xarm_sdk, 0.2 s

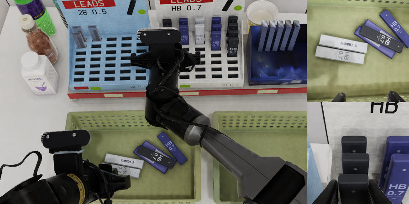R 519 97 132, 91 6 -41, 7 -100 0, 19. L 192 177 182, 45 -16 -88, 5 -98 20, 30. Camera -3 -3 879, 44 14 -89, 10 -99 -10
right.set_servo_cartesian([518.7, 96.5, 132.0, 179.4, -66.0, 4.3])
right.set_gripper_position(165)
left.set_servo_cartesian([191.6, 176.6, 181.6, 166.9, -25.6, 8.9])
left.set_gripper_position(255)

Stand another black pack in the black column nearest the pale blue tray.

right.set_servo_cartesian([518.7, 96.6, 131.6, 179.4, -66.0, 4.3])
right.set_gripper_position(272)
left.set_servo_cartesian([194.2, 176.4, 178.7, 167.4, -25.6, 8.6])
left.set_gripper_position(598)
